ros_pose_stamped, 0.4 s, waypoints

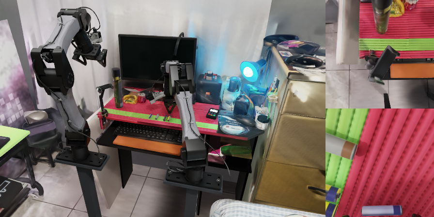R 460 -30 34, 2 3 -100, 93 37 3, 57. L 274 271 327, 50 0 -86, 0 -100 -1, 91. Camera -626 -267 669, 84 21 -50, 24 -97 0
right_pose: {position: {x: 0.4597, y: -0.0303, z: 0.0344}, orientation: {x: 0.563, y: 0.827, z: 0.017, w: 0.002}}
right_gripper: {position: 0.0573}
left_pose: {position: {x: 0.2741, y: 0.2712, z: 0.3274}, orientation: {x: -0.965, y: 0.002, z: -0.261, w: 0.003}}
left_gripper: {position: 0.0912}

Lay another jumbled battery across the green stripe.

right_pose: {position: {x: 0.4641, y: -0.0331, z: 0.0183}, orientation: {x: 0.566, y: 0.824, z: 0.008, w: 0.006}}
right_gripper: {position: 0.0586}
left_pose: {position: {x: 0.2741, y: 0.2712, z: 0.3274}, orientation: {x: -0.965, y: 0.003, z: -0.261, w: 0.003}}
left_gripper: {position: 0.0917}
